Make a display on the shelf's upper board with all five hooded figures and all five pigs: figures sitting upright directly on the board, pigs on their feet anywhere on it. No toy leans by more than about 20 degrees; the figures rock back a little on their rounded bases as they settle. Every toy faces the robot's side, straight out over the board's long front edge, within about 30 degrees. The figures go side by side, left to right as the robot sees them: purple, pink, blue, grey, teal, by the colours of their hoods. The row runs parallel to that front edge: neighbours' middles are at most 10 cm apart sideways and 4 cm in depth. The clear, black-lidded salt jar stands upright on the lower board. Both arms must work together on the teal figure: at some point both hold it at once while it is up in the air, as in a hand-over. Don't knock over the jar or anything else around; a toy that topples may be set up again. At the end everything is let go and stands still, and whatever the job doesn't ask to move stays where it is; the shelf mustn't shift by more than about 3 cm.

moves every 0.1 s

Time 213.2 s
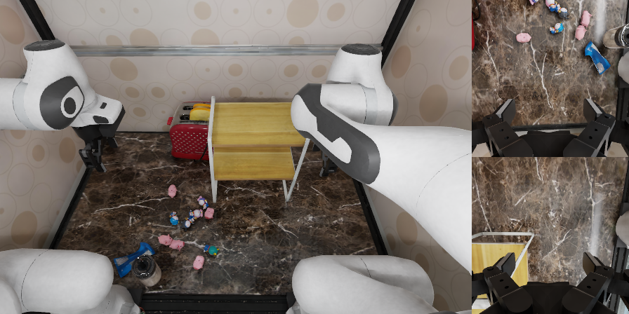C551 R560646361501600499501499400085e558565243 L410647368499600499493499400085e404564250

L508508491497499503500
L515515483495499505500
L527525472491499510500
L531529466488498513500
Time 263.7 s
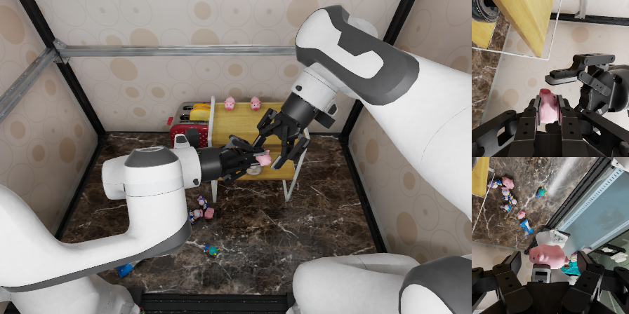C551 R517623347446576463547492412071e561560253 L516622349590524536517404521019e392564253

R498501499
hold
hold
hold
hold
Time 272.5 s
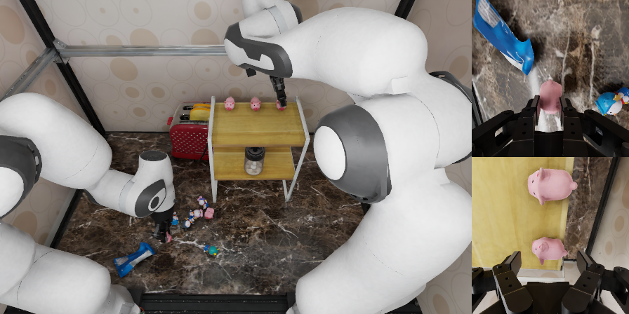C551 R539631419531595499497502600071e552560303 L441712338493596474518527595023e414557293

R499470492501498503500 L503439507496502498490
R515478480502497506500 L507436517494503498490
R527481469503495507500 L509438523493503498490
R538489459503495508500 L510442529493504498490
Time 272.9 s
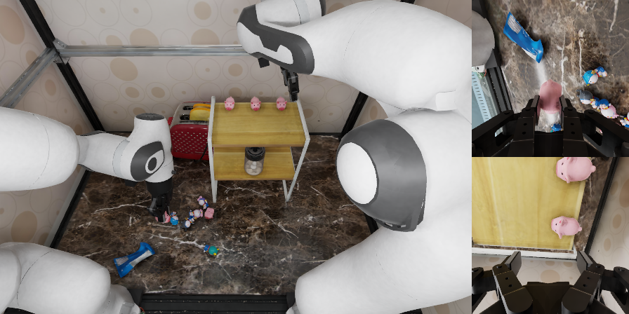C551 R546621410524597503492499600071e557557291 L444686345495594468523533592023e409557276

R538494457503497507500 L510444532494504498490
R539501458500500505500 L512446534494504498490
R540501460499502503500 L514447535494505497490
R538501462497503501500 L514447538494507497490
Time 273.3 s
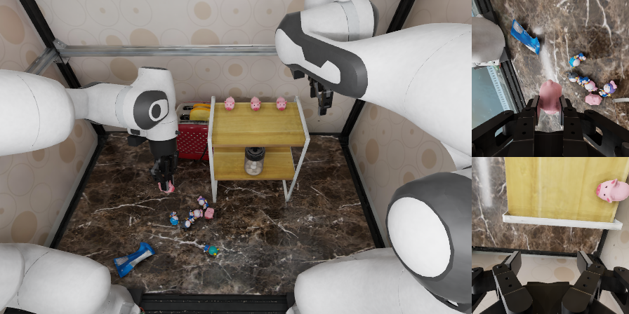C551 R562620392519598503493498600071e563557271 L450663359496592461531538587023e409556283

R538500463497503500500 L514447538495508497490
R530501470497503500500 L517448538496509497490
R523501477 L518450539497511496490
R510501490 L520451540498515496490
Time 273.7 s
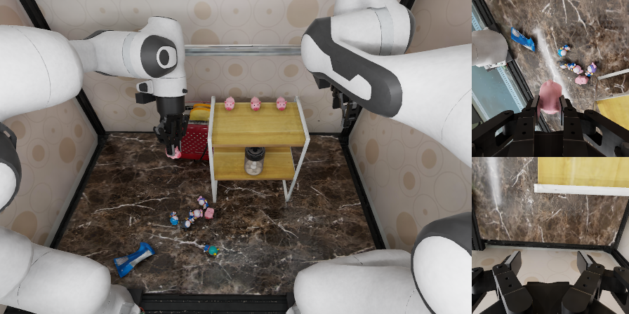C551 R573620381519598500497501600071e566558261 L457642375495591458546539580023e412557296

R503501497 L523452541499519496490
L529456541502523496490
L533459541504525497490
L541467538506527498490
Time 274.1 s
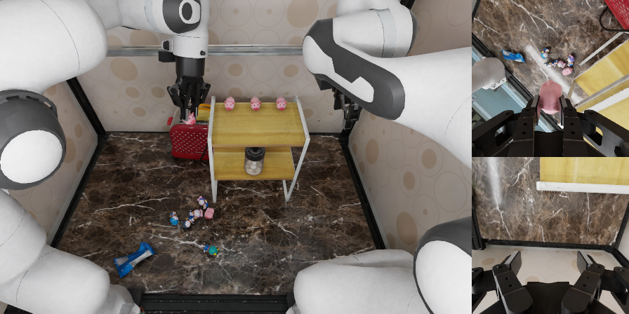C551 R574620380519598500497501600071e566559260 L470624391487593466573532561023e419562311

L547472536507529498490
L555485532508529499490
L557493529509529501490
L556509523508527502490
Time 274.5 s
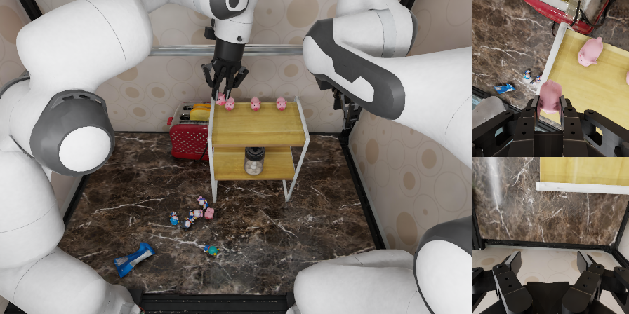C551 R573620380519598500496501600071e566559261 L494619403477596485593526527023e431571323

L554520520508525502490
L533529513506518501490
L515530508504513500490e498499501
L500517502501506500490e491495499
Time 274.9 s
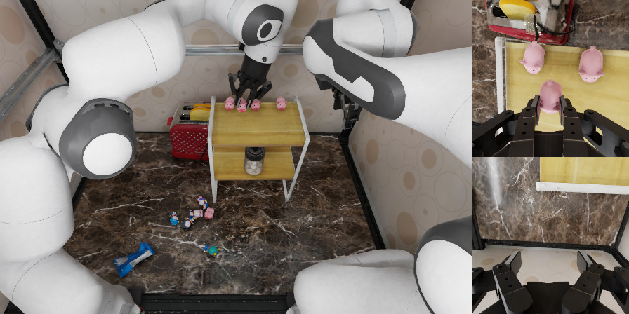C551 R573620381518598500496501600071e566559261 L507630406474596498596526506023e438575326

L498504502
L500497500
hold
hold
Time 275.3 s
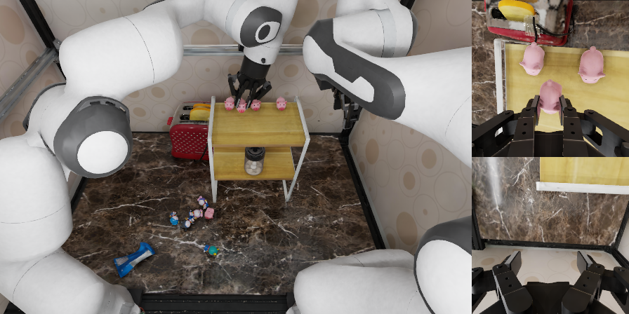C551 R573620381518598500496501600071e566559261 L506630407474596499596526506023e437575326

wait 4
L501505500499501500490
L502510501497501500490
L502514501497501500490
L502512501497501499490
